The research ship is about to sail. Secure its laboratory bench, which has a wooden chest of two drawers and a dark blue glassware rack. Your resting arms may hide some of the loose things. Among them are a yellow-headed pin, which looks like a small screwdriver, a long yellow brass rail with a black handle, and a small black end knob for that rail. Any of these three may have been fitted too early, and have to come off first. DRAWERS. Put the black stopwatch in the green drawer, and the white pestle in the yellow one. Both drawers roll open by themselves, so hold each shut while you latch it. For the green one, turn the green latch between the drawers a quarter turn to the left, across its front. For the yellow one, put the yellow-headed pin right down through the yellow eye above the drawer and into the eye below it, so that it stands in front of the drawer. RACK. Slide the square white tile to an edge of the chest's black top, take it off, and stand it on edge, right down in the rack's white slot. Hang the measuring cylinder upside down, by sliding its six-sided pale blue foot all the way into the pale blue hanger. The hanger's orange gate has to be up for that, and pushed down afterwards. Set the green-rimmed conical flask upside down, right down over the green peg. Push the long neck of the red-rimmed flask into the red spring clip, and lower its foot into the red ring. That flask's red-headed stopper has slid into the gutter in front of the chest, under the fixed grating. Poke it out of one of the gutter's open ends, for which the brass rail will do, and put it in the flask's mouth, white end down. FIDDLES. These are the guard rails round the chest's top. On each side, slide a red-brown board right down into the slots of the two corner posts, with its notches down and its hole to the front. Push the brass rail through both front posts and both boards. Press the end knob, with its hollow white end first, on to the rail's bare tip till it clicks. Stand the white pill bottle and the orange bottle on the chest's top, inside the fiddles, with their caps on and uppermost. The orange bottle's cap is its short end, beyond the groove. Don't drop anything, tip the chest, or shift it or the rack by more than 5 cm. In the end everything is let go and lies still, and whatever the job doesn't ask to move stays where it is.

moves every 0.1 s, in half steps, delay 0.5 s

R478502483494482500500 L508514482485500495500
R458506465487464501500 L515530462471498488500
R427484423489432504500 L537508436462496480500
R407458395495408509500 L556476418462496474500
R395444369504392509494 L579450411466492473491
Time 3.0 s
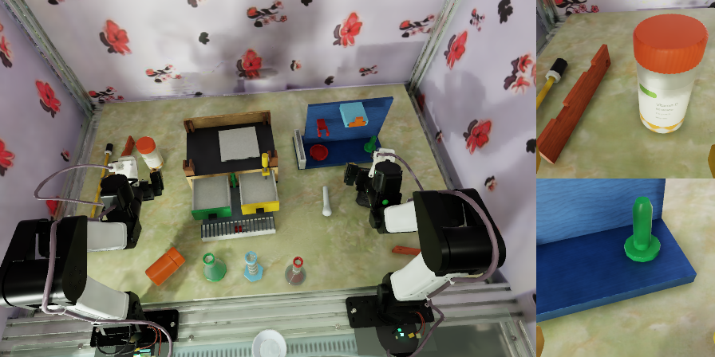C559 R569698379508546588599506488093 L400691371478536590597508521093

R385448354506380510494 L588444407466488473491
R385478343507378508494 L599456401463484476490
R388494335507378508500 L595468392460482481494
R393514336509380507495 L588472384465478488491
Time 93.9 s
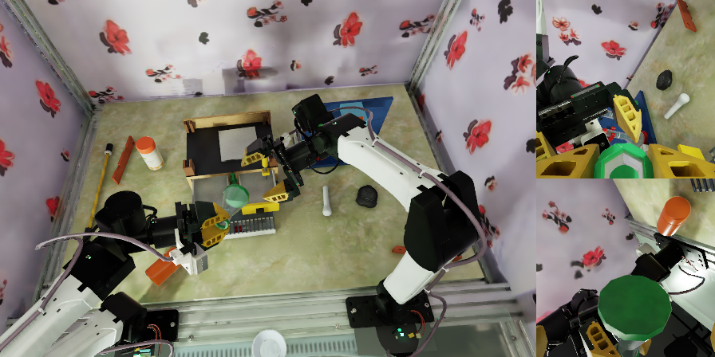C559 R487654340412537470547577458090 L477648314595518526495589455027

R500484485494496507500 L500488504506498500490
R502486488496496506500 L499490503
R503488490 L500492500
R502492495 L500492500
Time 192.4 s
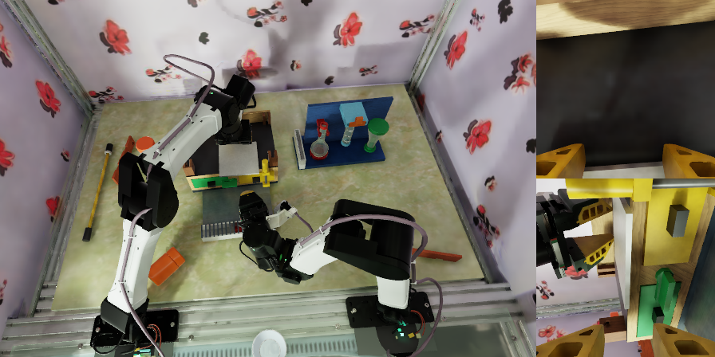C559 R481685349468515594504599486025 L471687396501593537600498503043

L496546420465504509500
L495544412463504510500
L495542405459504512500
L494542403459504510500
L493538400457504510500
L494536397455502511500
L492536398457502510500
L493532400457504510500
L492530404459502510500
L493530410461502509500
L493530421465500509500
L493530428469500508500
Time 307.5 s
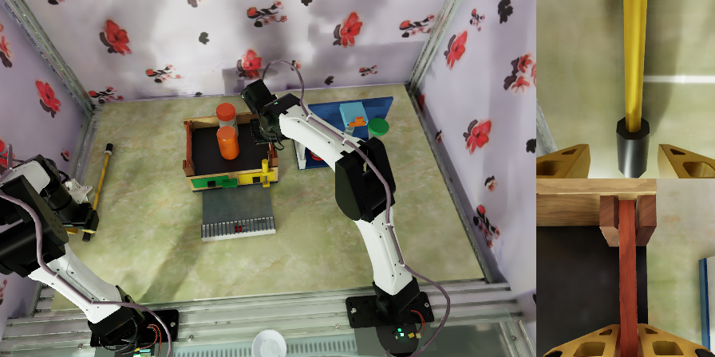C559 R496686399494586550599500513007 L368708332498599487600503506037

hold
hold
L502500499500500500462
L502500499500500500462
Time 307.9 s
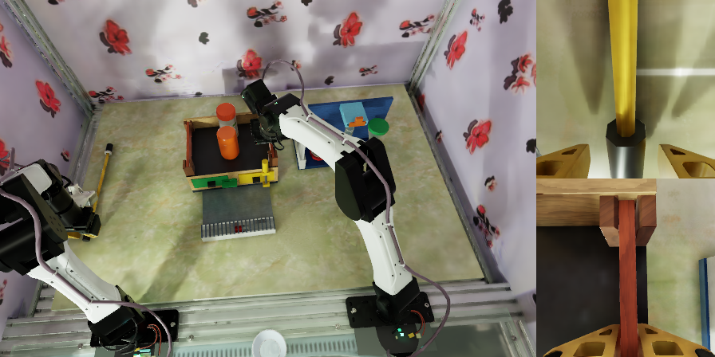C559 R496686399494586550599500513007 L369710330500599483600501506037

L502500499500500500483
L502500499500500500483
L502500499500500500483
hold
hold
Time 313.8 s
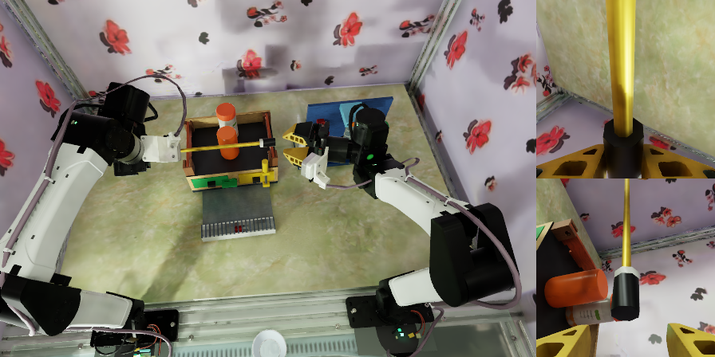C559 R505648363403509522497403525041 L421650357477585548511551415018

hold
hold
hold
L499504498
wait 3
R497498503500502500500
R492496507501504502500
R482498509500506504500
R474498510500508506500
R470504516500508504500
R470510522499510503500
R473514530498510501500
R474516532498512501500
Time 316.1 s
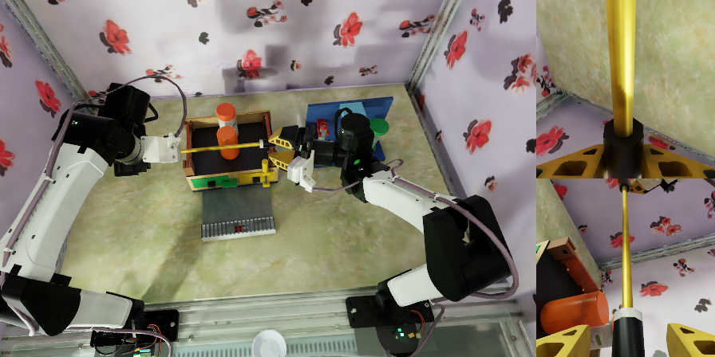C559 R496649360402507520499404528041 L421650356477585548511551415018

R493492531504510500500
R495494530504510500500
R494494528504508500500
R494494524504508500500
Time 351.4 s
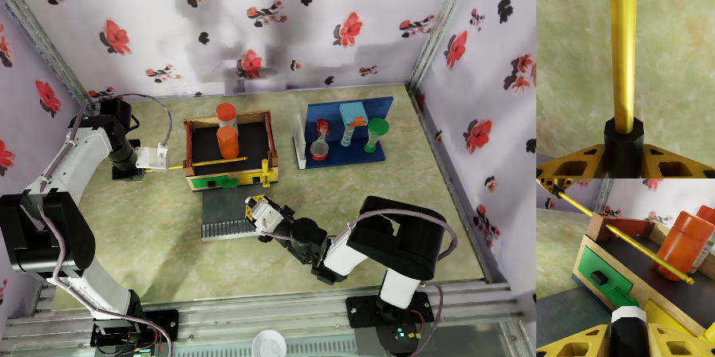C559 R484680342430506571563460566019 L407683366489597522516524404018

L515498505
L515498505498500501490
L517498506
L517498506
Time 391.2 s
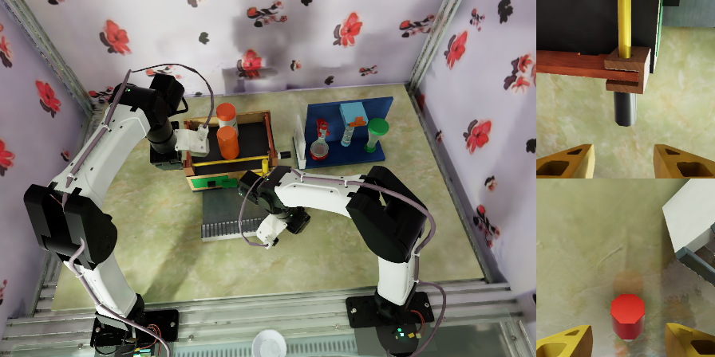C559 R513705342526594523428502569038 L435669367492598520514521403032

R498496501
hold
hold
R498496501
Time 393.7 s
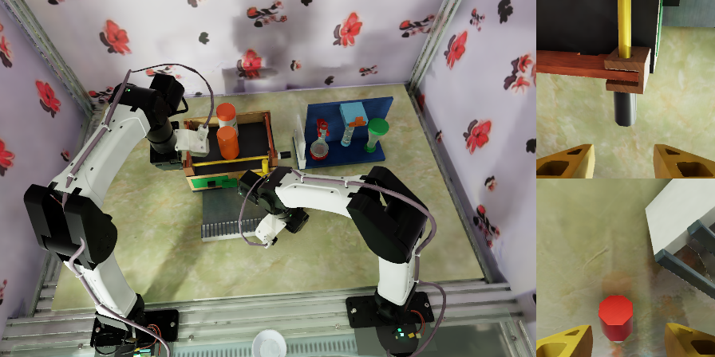C559 R512706343523594526427499569038 L435669367492598520514521403032

R514530499496502495500
R514530499496502495500
R513528499496502495500
R508524499
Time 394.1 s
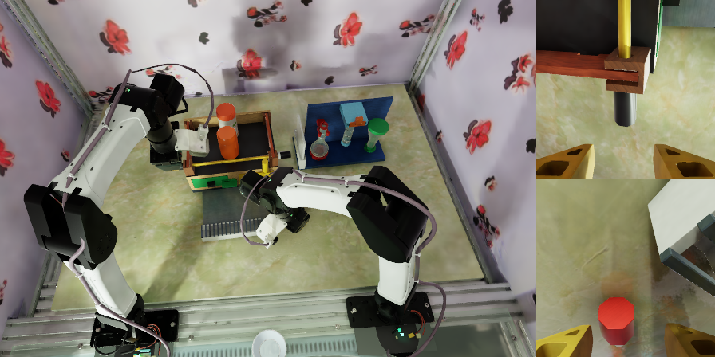C559 R512706343523594526428499569038 L435669367492598520514521403032

R504516499
R502508499
hold
hold
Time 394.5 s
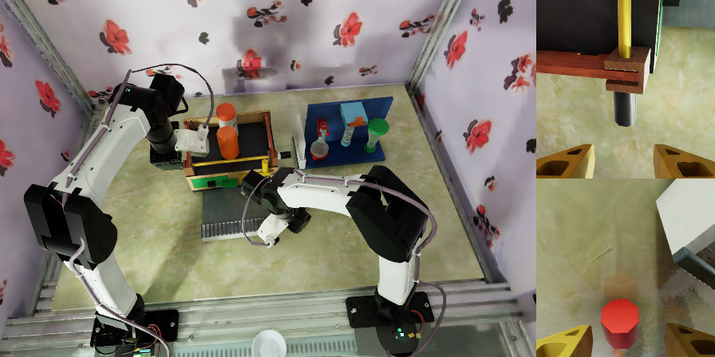C559 R514708344524594525428500569038 L435669367492598520514521403032

hold
R501500497500500500461
R500500500500500500461
R500500500500500500481
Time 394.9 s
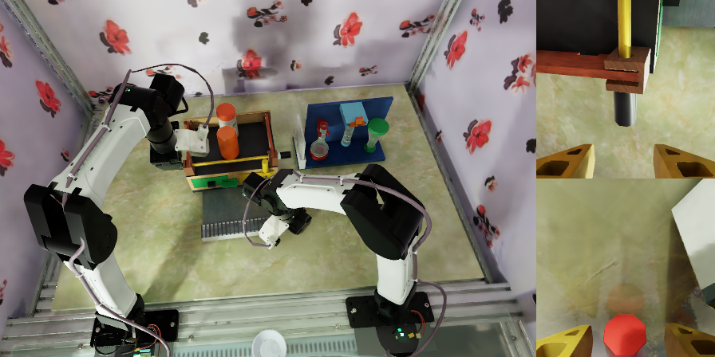C559 R514710344525594524428501570038 L435669367492598520514521403032

R500500500500500500481
R500500500500500500481
hold
hold
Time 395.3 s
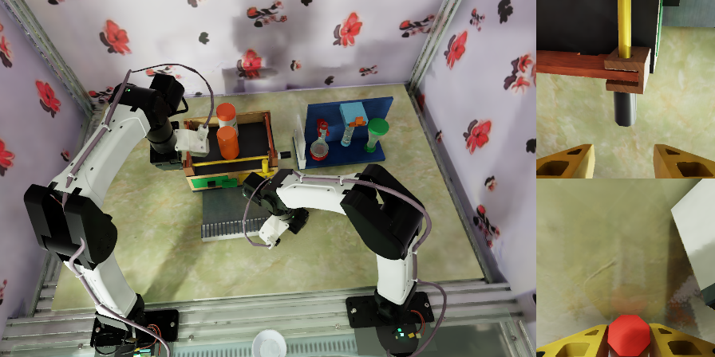C559 R514710344525594524428501570020 L435669367492598520514521403032

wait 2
R506488493497500497490
R513476489495500493490
R510448492497504499490
R506420493499508503490
R491398516513526527490
R482384535526544550490
R489386547534564570490
R490396556539576583490
R494410556541580589490
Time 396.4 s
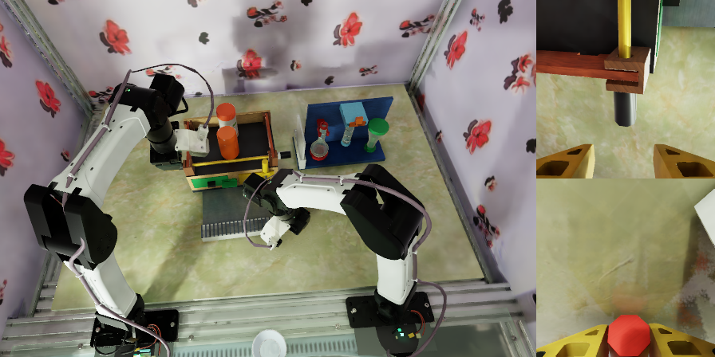C559 R516709343528593522428505570020 L435669367492598520514521403032

R494416556540582592490
R491412559543582593490
R490404566546582596490
R490398568549582599490
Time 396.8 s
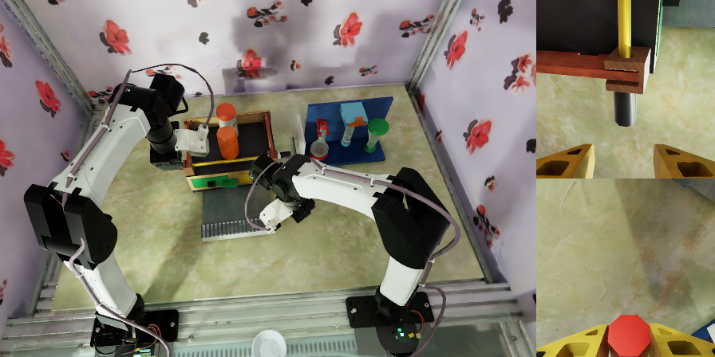C559 R517696349516594530445483582020 L435669367492598520514521403032

R495394571552584600490
R498388572555584601490
R503382574557584600490
R512378575558588600490
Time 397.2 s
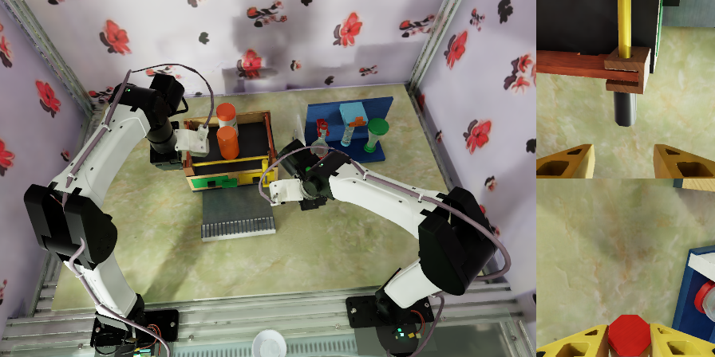C559 R522688355499590544491456589020 L435669367492598520514521403032

R520374574561590601490
R524374568563590600490
R527372564565590599490
R527374563563588596490
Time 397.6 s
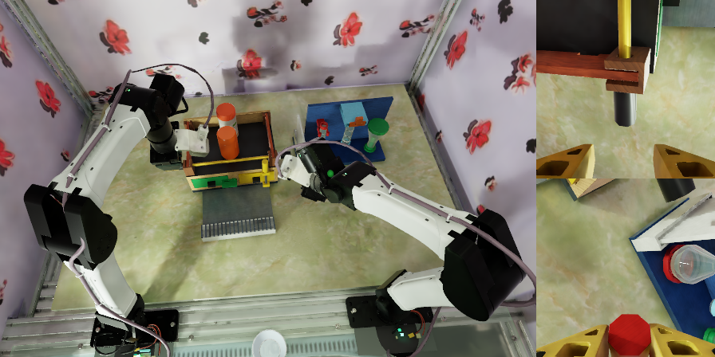C559 R525681362490577563543447573020 L435669367492598520514521403032

R525376559562584594490
R518396562552568578490
R512406568545552564490
R503412563537532546490
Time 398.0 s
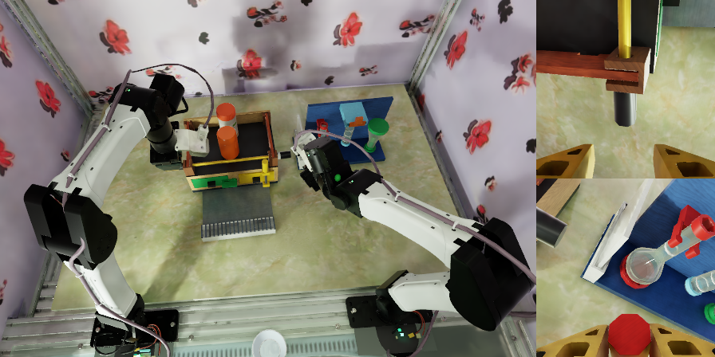C559 R528673370495560580583459536020 L435669367492598520514521403032

R501418553531520531490
R499426537527512524490
R494430528525508520490
R494432522524506518490
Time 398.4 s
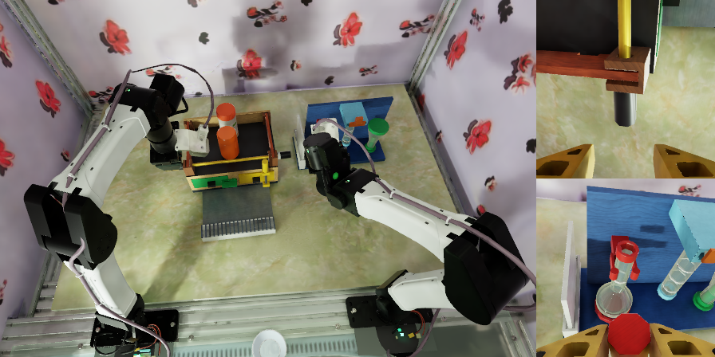C559 R533667377511545588599484496020 L435669367492598520514521403032

R493434520524506518490
R493434520522506517490
R493434520522506517490
R494442517521504515490
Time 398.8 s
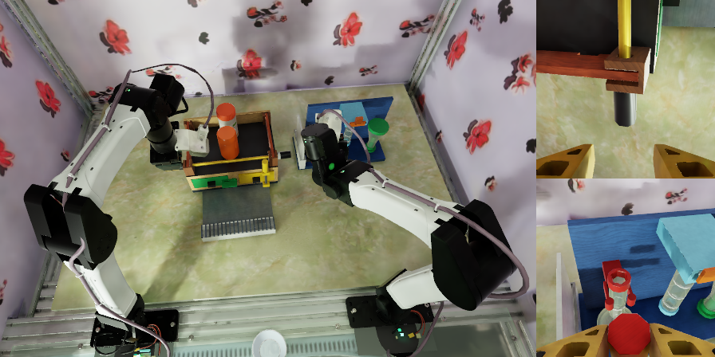C559 R534665382515542589599492487020 L435669367492598520514521403032

R497462510515504511490
R500480504509502505490
R500490500
R499494498
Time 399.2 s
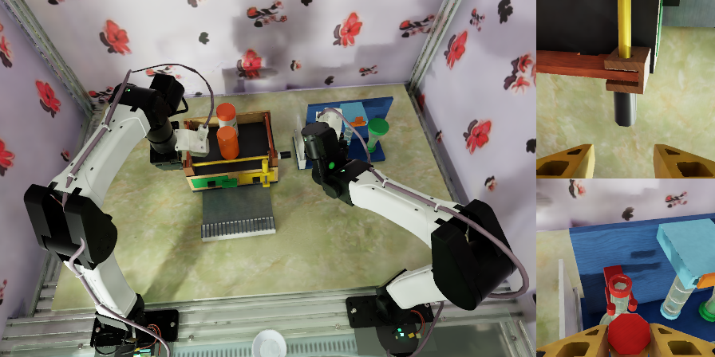C559 R533661384515539591599495486020 L435669367492598520514521403032

R499496498
hold
hold
hold
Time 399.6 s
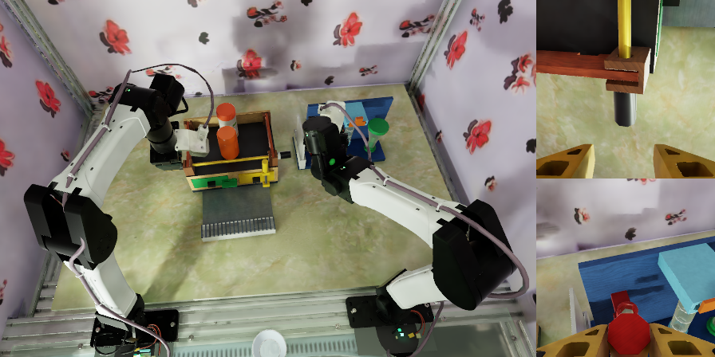C559 R533657385515534593599501484020 L435669367492598520514521403032

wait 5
R498498507500498500490
R497496519500496500490
R498496544
R500500565501494502490
R496512560497492499490
R491532553495490498490
R487534548495490498490
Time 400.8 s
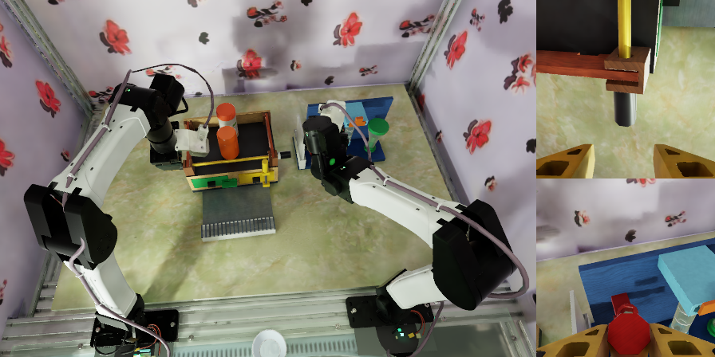C559 R533656385515534593599501484020 L435669367492598520514521403032

R487530550497492499490
R487524537497492499490
R487528527497492499490
R486532518497492499490
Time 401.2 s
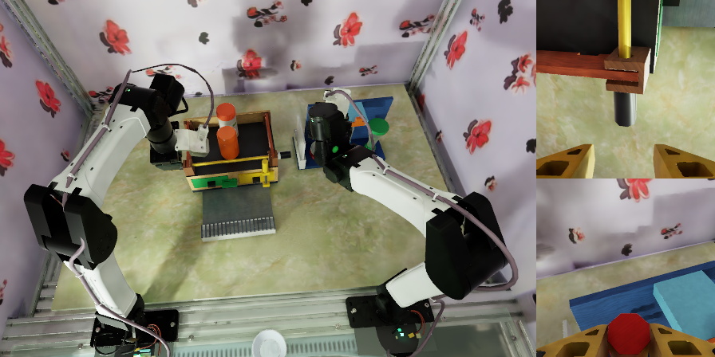C559 R536653393517531593598503481020 L435669367492598520514521403032

R488538520496492500490
R489546517495492498490
R492550512492494497490
R490554508490494495490
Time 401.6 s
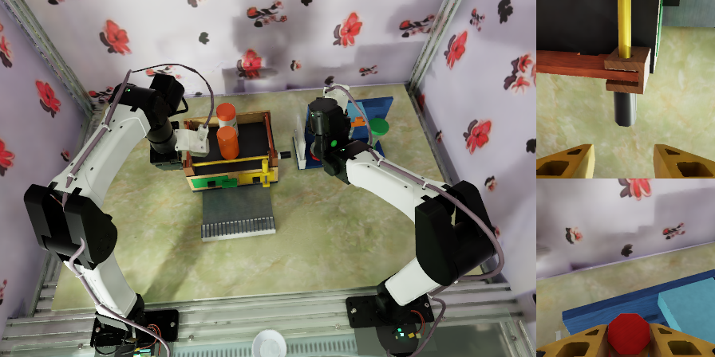C559 R536655397517532593598503481020 L435669367492598520514521403032

R491560506489492494490
R491558506489492494490
R493556503490492495490
R493556503488494496490
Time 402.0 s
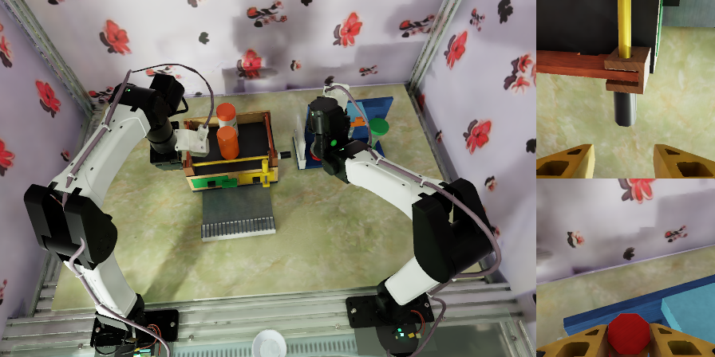C559 R536655399516530594598504482020 L435669367492598520514521403032

R493556503487494494490
R493556503487494494490
R493556503487494494490
R494548502490494495490
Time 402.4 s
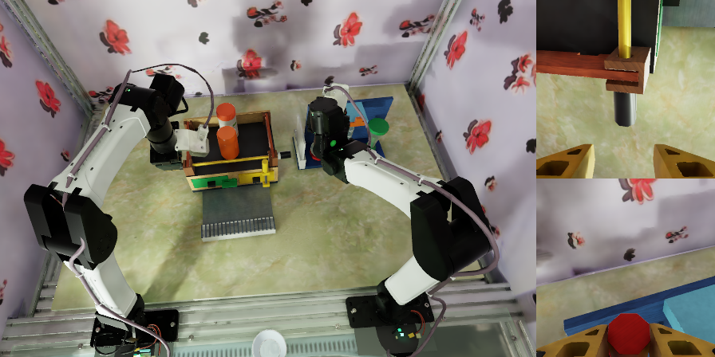C559 R536656399516530594598504482020 L435669367492598520514521403032

R496530500492494497490
R498508501
hold
hold
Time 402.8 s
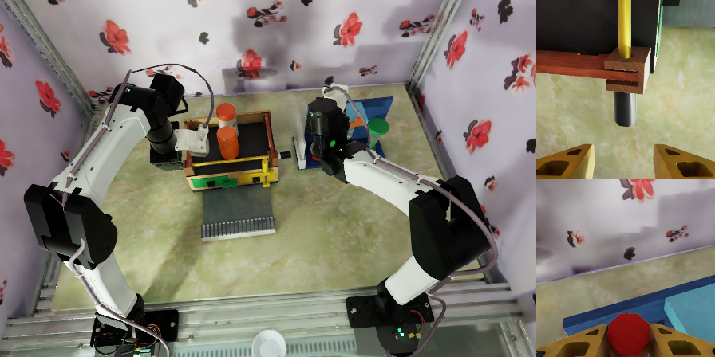C559 R535658400516531594598504482020 L435669367492598520514521403032

R500496500
hold
hold
hold
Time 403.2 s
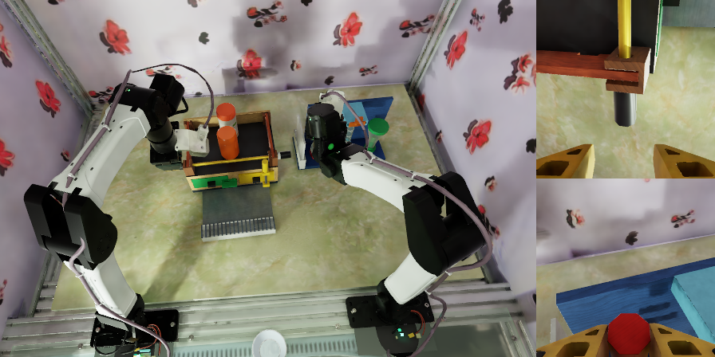C559 R535663400514535593599501485020 L435669367492598520514521403032

hold
R500504500
R501510502
R501512502
R503514501
R501512502
R500512500
R500512500
R500512500
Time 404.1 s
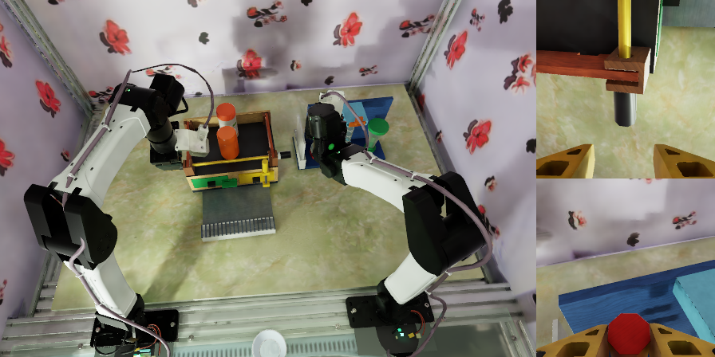C559 R535663400514534593599502485020 L435669367492598520514521403032

R500510500
R500512500
R500512500500502500490
R500516500
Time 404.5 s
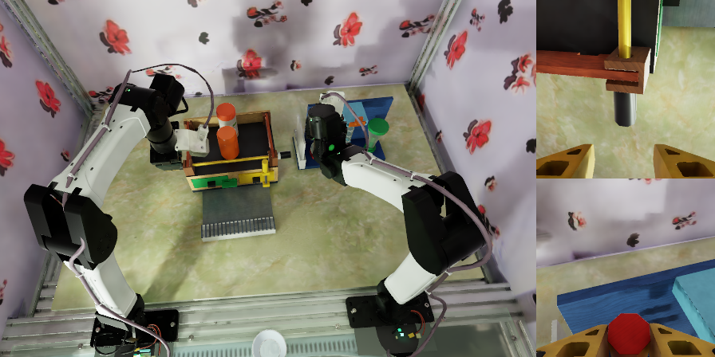C559 R535663400514534593599502485020 L435669367492598520514521403032

R500516500
R500514500
R500512500
R501510502
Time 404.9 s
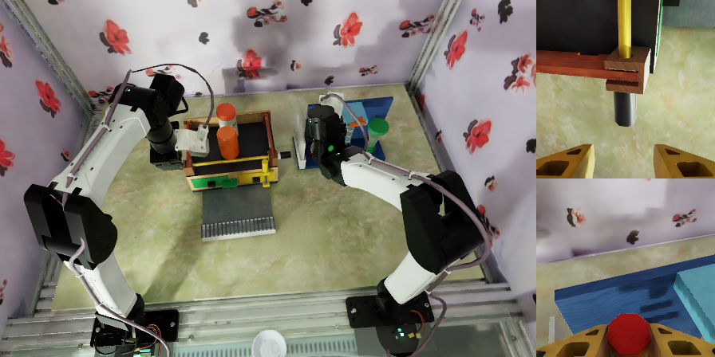C559 R535665400514535593599501485020 L435669367492598520514521403032

R500512500
R500514500
R500514500
R500510500
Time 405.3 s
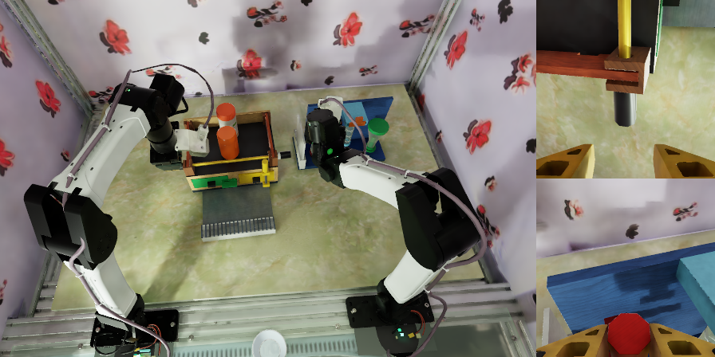C559 R535668400514535593599501485020 L435669367492598520514521403032

R500506500
R502506499
R502506499
R502506499
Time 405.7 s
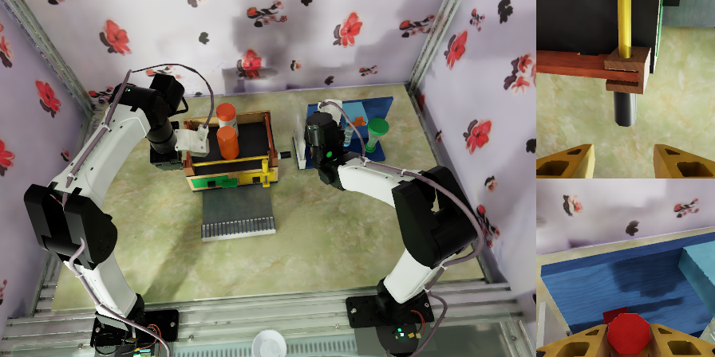C559 R535671400514535593599501485020 L435669367492598520514521403032

R502506499
R502506499
R502506499
R502506499
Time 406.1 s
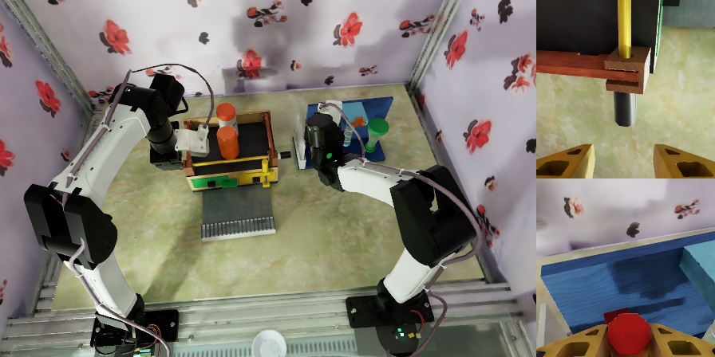C559 R535671400514534593599502485020 L435669367492598520514521403032

R502506499
R497502497
R493496494501500497490
R493498494499500498516
R498498494499500498516
R501498487499502498514
R502496478497504497500
R502486456497504497500
R500472440495506498500
R502456418497506499500
R505438414500508500500
R508442428501508502500
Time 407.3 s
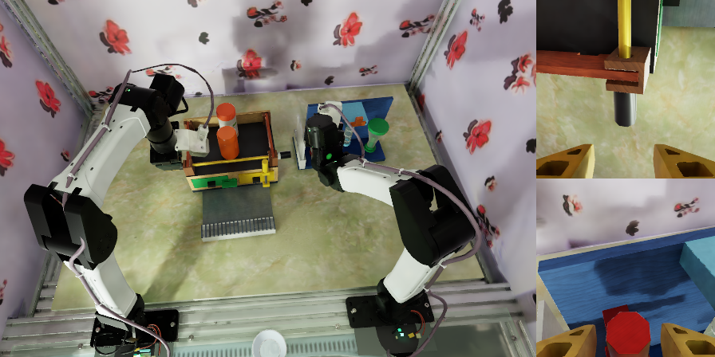C559 R535672399514534593599501485034 L435669367492598520514521403032

R506446429501508502500
R505452421500506500500
R499452427503502501500
R499448442506502504500
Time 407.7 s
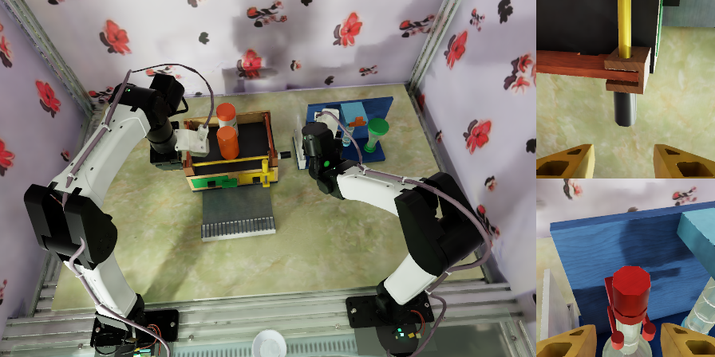C559 R533672392515537592599498485034 L435669367492598520514521403032

R508462467503504503500
R512476476
R514480482
R513476484
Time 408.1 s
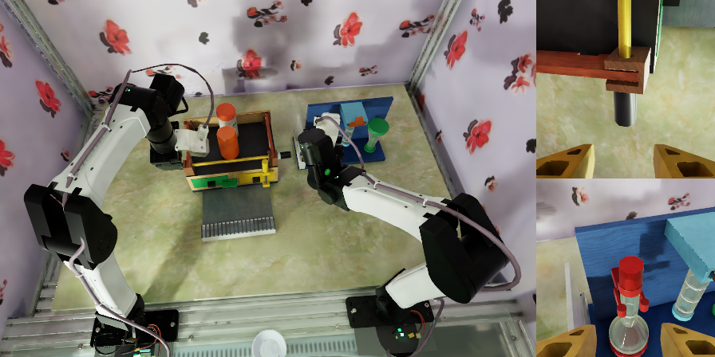C559 R531665382514536592599499485034 L435669367492598520514521403032

R511474485
R511474485503504503500
R508474488503502503500
R503482492
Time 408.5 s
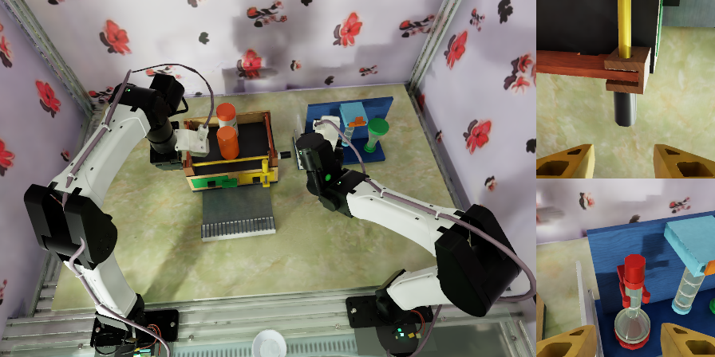C559 R530662379513536593599499486034 L435669367492598520514521403032

R501492497
hold
R499496503
R497494503
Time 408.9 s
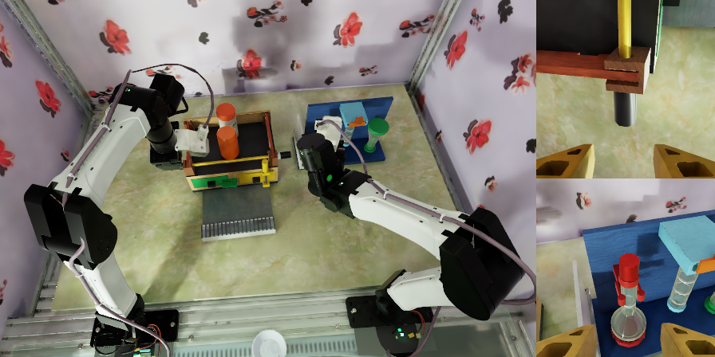C559 R531661377514535592599500485034 L435669367492598520514521403032

R497494503
R497494503
R497496503
R497496503
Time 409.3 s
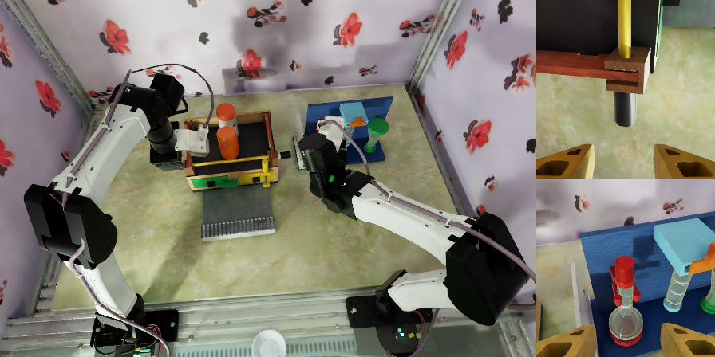C559 R532660376515535592599500484034 L435669367492598520514521403032

R497496503
R497496503
hold
hold
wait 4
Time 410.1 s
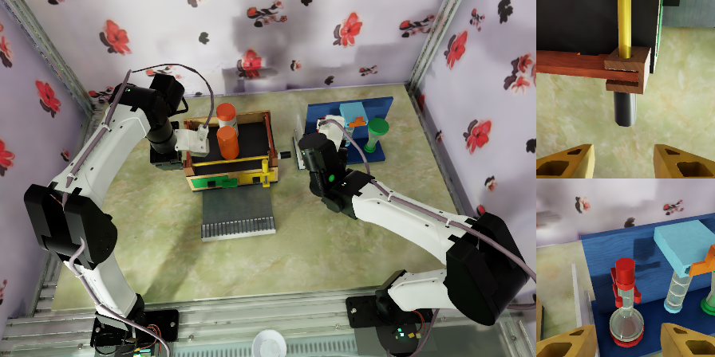C559 R532659376515535593599500484034 L435669367492598520514521403032

hold
hold
hold
hold
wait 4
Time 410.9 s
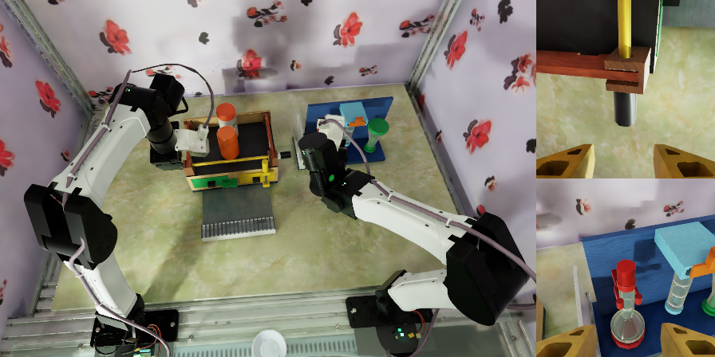C559 R531659377514535593599501484034 L435669367492598520514521403033

done
